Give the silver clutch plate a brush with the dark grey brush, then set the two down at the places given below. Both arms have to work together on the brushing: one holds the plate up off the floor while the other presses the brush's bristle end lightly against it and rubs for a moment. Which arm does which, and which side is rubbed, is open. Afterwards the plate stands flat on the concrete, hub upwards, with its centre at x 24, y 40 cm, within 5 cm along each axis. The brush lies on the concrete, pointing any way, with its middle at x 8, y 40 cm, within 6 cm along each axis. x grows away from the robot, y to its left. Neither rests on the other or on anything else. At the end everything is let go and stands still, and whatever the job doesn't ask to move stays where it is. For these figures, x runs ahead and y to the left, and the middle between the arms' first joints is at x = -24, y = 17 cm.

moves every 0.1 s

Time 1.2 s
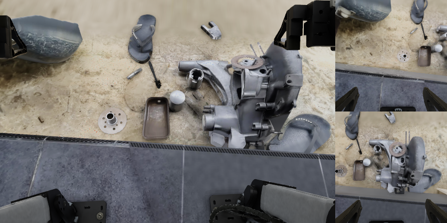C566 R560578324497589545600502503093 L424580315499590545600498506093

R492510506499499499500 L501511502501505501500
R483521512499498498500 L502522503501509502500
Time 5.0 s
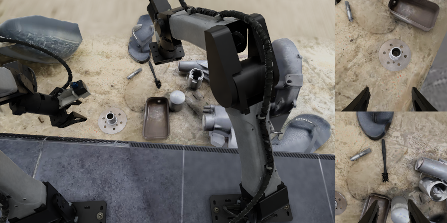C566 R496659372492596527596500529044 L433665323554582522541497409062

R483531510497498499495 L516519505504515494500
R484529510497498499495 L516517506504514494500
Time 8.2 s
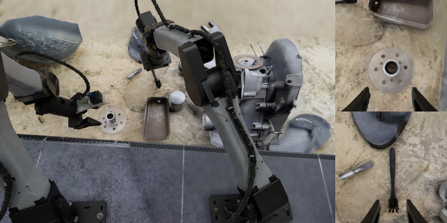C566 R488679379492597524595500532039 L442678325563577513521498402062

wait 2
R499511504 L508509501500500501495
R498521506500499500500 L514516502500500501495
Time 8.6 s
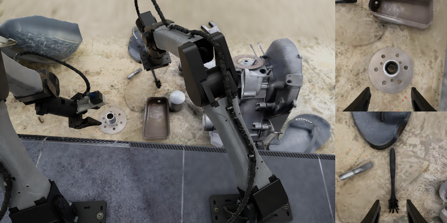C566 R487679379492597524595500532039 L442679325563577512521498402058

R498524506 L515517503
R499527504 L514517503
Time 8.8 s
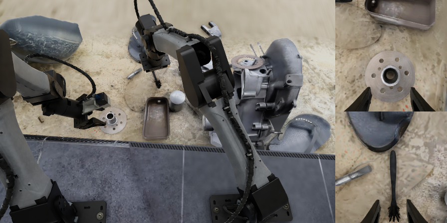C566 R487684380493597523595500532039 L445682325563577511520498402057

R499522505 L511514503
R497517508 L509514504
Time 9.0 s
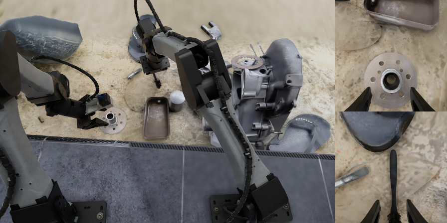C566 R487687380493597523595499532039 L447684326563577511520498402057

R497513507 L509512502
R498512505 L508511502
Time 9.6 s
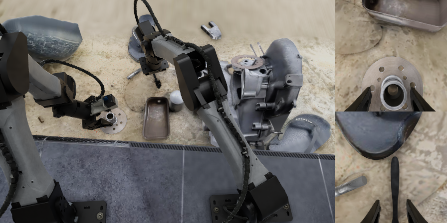C566 R486691383492597524595500532039 L450688327563577512521498402057

R500512502 L506508499
R501510500 L504506499
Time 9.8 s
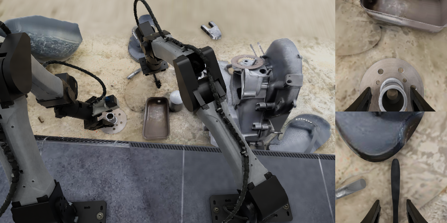C566 R486693383492597524595500532039 L450689327563577512521498402057

R502507500 L502504499
R502504499 L501503499
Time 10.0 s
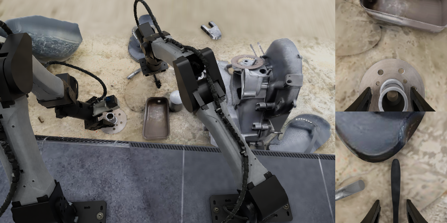C566 R486693383492597524595500532039 L451689327563577512521498402057

R501503500 L501502498
R501503500 L501502498
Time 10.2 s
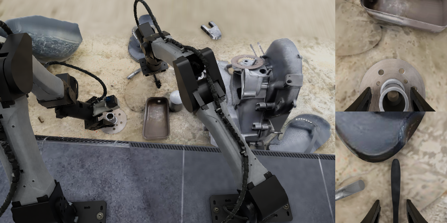C566 R486693383492597524595500532039 L451689327563577513521499402057

R501502500 L501502498
R502503500
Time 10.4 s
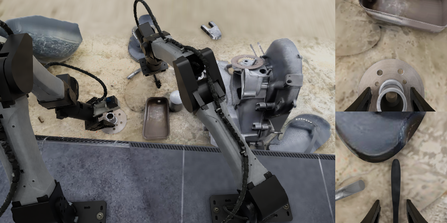C566 R486693383492597524594500533039 L451689327563577513521499402057

R502502500
R501502500
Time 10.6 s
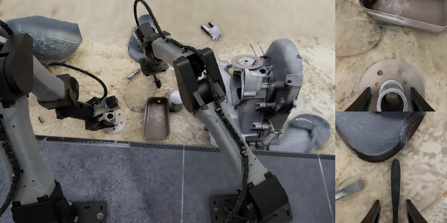C566 R486693383492597524594500533039 L451690327563577513522499402057

R501502500
R501502499
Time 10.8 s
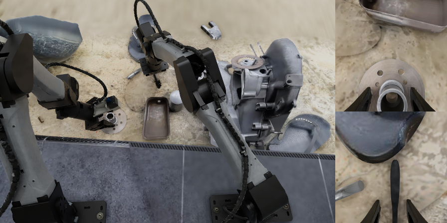C566 R486693383492597524594500533039 L451690327563577513522499402057

R501502499
R501502499
R501502499
R501502499
R501502499
R500502499
R500502499
R501502499
R501502499
R501502499
R500502499
R500502499
R501502499
R501502499
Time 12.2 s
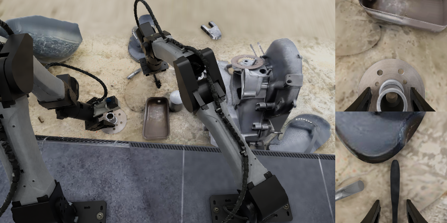C566 R486693383492597524594500533039 L451690327562577513522499402057

R500502499499499500461 L500500499500500500460
R500502499499499500461 L500500499500500500460
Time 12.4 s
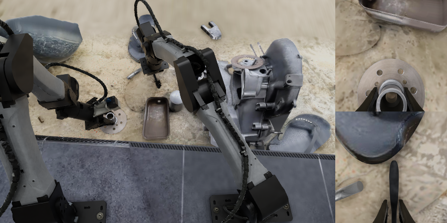C566 R486693384492597524594500533014 L451690327562577513522499402034

R500502498499499500482 L500499500500500500462
R501502497499500499491 L500499501500500500471
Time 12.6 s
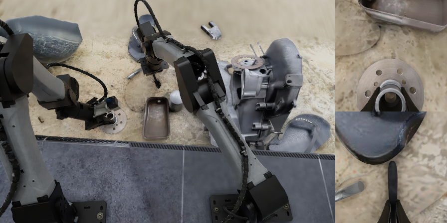C566 R486693384491597524594500533010 L451690327562577513522499402030

R501502497499500499491 L500499501500500500471
R501502497499500499491 L500499501500500500471
R503490494 L503485502501500499490
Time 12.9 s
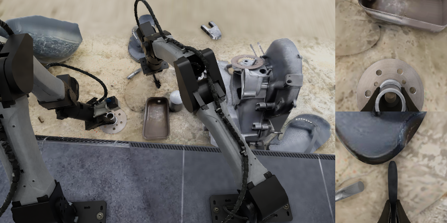C566 R486693384491597524594500533010 L451690327562577513522499402030

R505478491 L505470504502500498490
R507466486498501498491 L512449506503497497490
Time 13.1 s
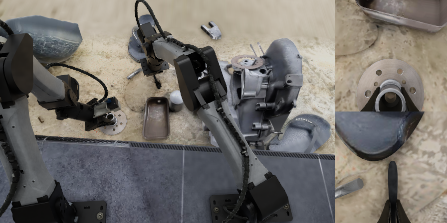C566 R487693381492597522594500533010 L451688325562578511522497402030

R507454485497502498491 L517428511505495495490
R503449491498504499491 L523425519507490495490
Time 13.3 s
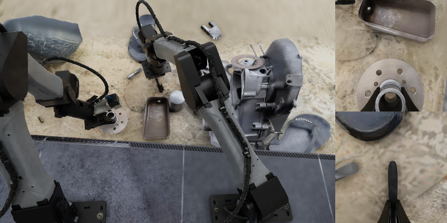C566 R489692377495598517594499533010 L454679325561578513523498403030

R499445496499506500491 L526432520507487495490
R495447503502506501491 L522452514504488495490
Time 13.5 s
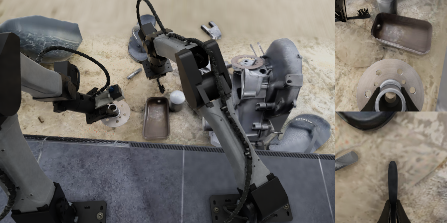C566 R490689375496599514595499531010 L458670326561577517528499404030

R494449502501506501491 L525460513503486495490
R493448501501506501491 L526461517504484496490
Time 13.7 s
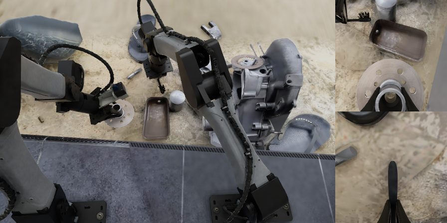C566 R491688373498599511596499529010 L461668325560578518533496406030

R492449503502506502491 L524461521507486497490
R491448501502506502491 L529456526510486496490
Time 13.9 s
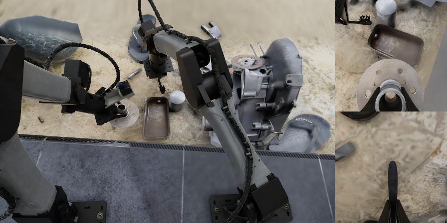C566 R492686372499600509596499526010 L466664324559578520538495408030

R490447499502506502491 L531456530511484496490
R489448499503505502491 L528460527510485496490
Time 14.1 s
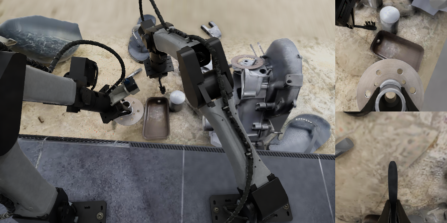C566 R492684370500600506597498524010 L471661325557579524544495410030

R488450495503506502491 L534460527510484496490
R488454490501506502491 L536461528510481496490
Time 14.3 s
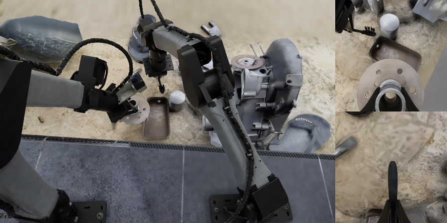C566 R492682369501600506598498521010 L476659326555580526549495413030

R489459490501505502491 L530464528510483496490
R490467487500505501491 L534463528510482496490
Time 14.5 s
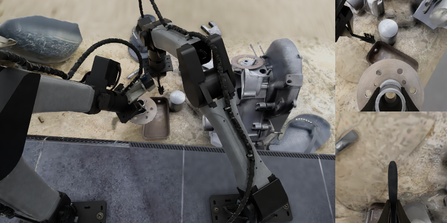C566 R492680366501600504598498519010 L481658325552581528554495416030

R491472485499506501491 L534464529509480496490
R491473488500505502491 L529464531511482496490
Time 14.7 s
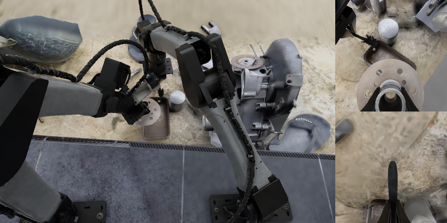C566 R492681363503600500599497517010 L485659324547583529560494420030

R490473490501505502491 L532463534512484495490
R490473493502505503491 L530464538513484495490
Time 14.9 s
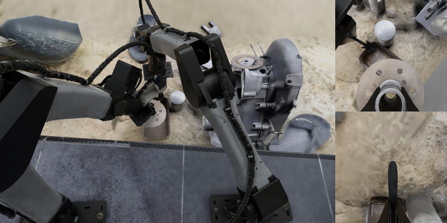C566 R493682360504600497599497515010 L489659324544584531564494424030

R490472495503504503491 L529466539513485495490
R489472498504504503491 L527470535512487495490
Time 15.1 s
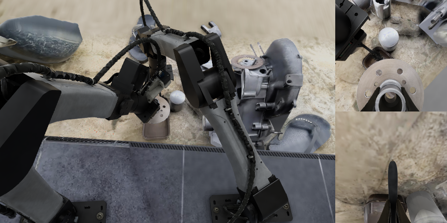C566 R493683357504600494599497513010 L492657326541584535569496428030

R488471502505503504491 L521475530511490494490
R487471504506503504491 L514480528511492494490
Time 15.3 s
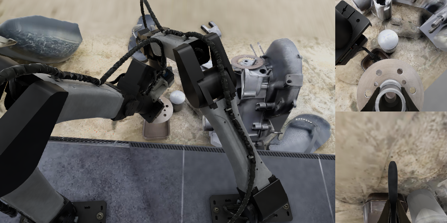C566 R494684356504600493599496511010 L494658326539585536571496430030

R488472505505502504491 L511481528511494494490
R488472505505502504491 L512481529512496494490
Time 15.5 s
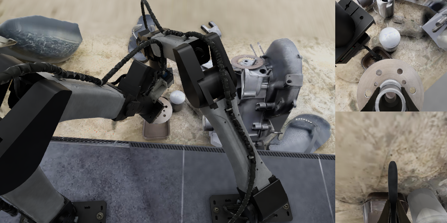C566 R494684355504600493599497510010 L493659326537586536573496432030

R488473505505502504491 L513481529513498493490
R489474503505502503491 L514481529514498493490
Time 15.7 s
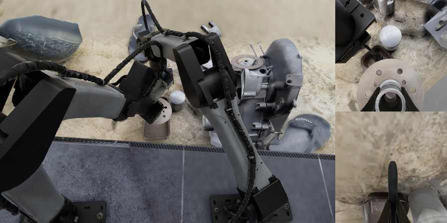C566 R494685355504600492600497509010 L493660326537586536574496432030

R490474503505502503491 L514481528514499492490
R489472506506501503491 L514479527513499492490
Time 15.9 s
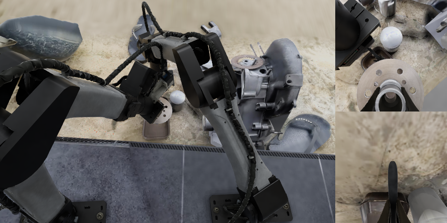C566 R494686353504599491600496509010 L493661327537585537574497433030

R487469509506501504491 L513478525513499493490
R486468510507500504491 L512477524512499493490
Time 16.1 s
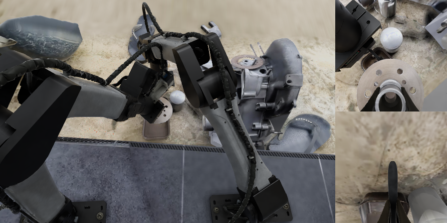C566 R494686353504599491600496508010 L493661327537585537574497433030

R487468510507500504491 L512477524512499493490
R487468510507500504491 L512477523512499493490
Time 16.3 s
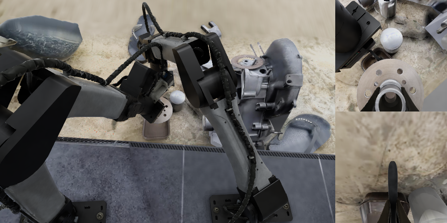C566 R494686353504600491600497508010 L494661328538585537574497433030

R487468510506500503491 L512477523512499493490
R488471510506500503491 L511478521511499494490
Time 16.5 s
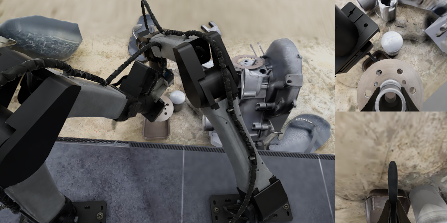C566 R493682354503600494600498508010 L494660329539583539574498433030

R492479507504500502491 L509480519509499495490
R496487505 L507483515508499496490
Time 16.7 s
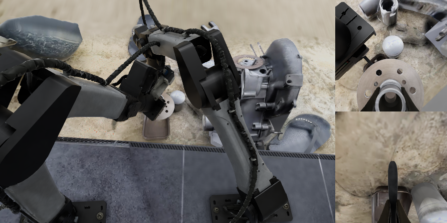C566 R491679355501600496600499508010 L495659330540582542574498433030

R500495503 L506485512506500497490
L505487510505500497490
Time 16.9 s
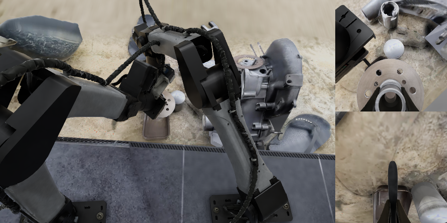C566 R490678356501600497600500508010 L495658332540580544574499433030

R502502499 L504489507503500498490
R502502499 L503491505503500499490
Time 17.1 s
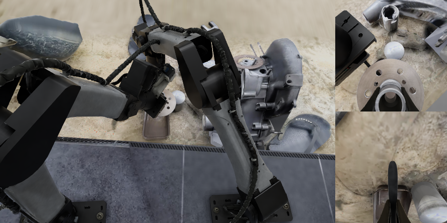C566 R491677356501600497600499508010 L496657333541579545574499433030

R502502500 L502493503
R502503500 L500497501
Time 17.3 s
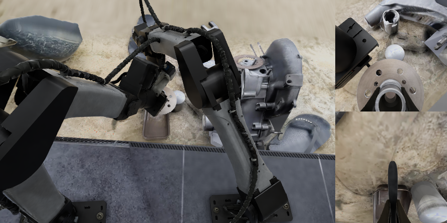C566 R491677356501600497600499508010 L496656333542578546574500433030

R501502500
R501502500
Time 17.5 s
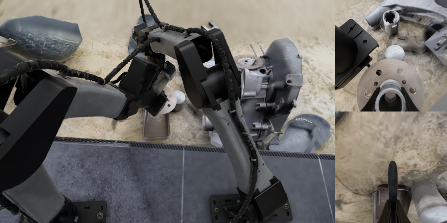C566 R491677356501600497600499508010 L496655334542578546574500433030

R501502500
R501502500
R500502500
R500502500
R500502500
R500502500
R500502500
R500503499
R501503499
R501503499
R496490500
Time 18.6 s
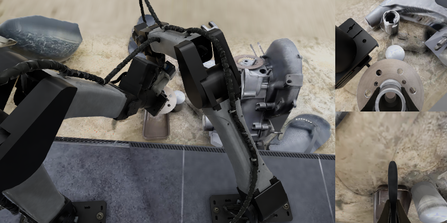C566 R490677356501600497600500508010 L496655334541578546574500433030

R491476500
R486469496500498500491
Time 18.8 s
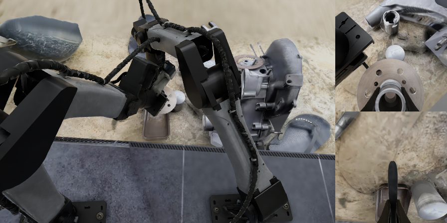C566 R489673358500600498600500508010 L496655334541578546574500433030

R483468489499496500491
R481471480498494499491
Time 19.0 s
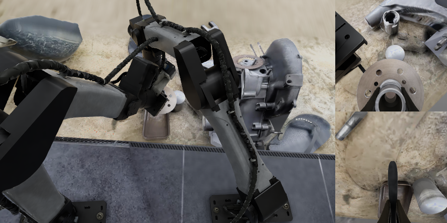C566 R487672356501600497599499510010 L496655334541578546574500433030

R477467480499494500491
R489469494501498501491
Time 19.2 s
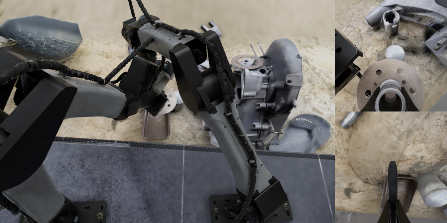C566 R484670352502600495599498514010 L496655334541578546574500433030

R503472505502502502491
R521477517502507502491
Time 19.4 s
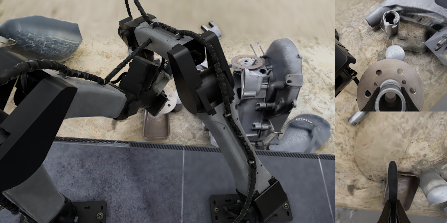C566 R483668352502600495599499514010 L496655334542578547574500433030

R534480524502510502491
R532480522502509501491 L499502499
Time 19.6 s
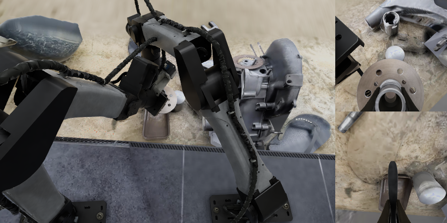C566 R489668356501600494600499508010 L497655334542578547574500433030

R527480519503508501491 L499502498
R519480515503505501491 L499502498
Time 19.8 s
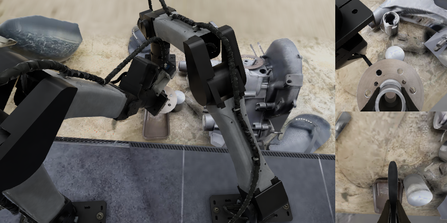C566 R495668359501600493600499503010 L497655334542578547574500433030

R501480506503501501491 L499502498
R489480499503497501491 L499502499
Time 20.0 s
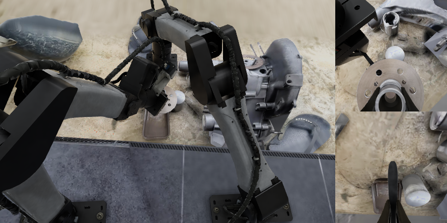C566 R495668359501600494600499502010 L497655334542578547574500433030

R474480490503493501491 L498502498
R464480483503490502491 L499502498
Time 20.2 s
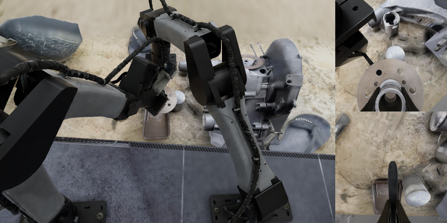C566 R494668358502600495600498504010 L496655334541578547574501433030

R463481482502490502491 L499502498
R465481482502491503491
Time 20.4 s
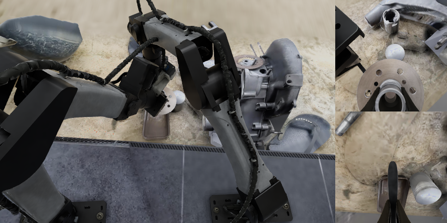C566 R487668355503600495599498511010 L496656333541579546574500433030

R472481485502493503491
R491481497502498503491 L501499502
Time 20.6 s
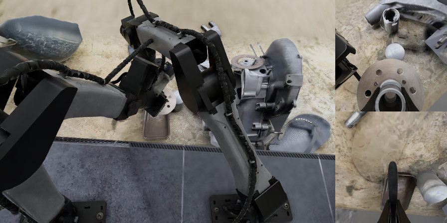C566 R484668352502600495599498514010 L496656333541579546574500433030

R505481506502502502491 L501499502
R520481516502507502491 L501499502
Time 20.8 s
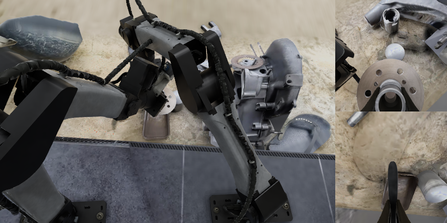C566 R484668352502600495599499514010 L496656333541579546574500433030

R531481522502510502491 L501499501
R531481522502509502491
